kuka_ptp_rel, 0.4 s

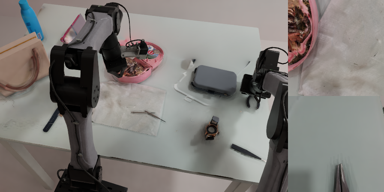R joints 3 124 85 -18 3 3, 526 -202 17, 53 -1 -85, -1 -100 1, 38. L joints 8 109 96 -73 7 64, 371 267 124, 7 -11 -99, -82 -57 0, 21. Camera -188 -3 843, 55 18 -81, 30 -95 -1

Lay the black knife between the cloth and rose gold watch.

R: PTP_REL {A1 1.30, A2 -4.92, A3 2.42, A4 -10.99, A5 3.27, A6 12.00}
R: GRIP(46.1)
L: GRIP(20.6)
